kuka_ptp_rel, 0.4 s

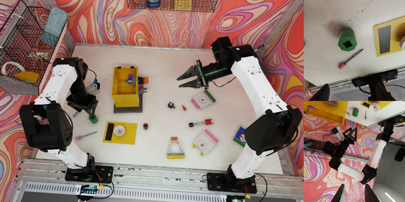R joints 15 105 105 -80 -68 85, 307 -58 289, -18 91 -38, -93 -29 -25, 26. L joints 6 96 80 -89 -2 25, 237 336 128, -27 0 -96, -30 -95 8, 64. Camera -87 24 853, 48 3 -88, 6 -100 0

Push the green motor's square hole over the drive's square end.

R: GRIP(26.6)
L: PTP_REL {A1 -1.68, A2 9.86, A3 4.50, A4 0.06, A5 -0.75, A6 -7.57}
L: GRIP(63.9)
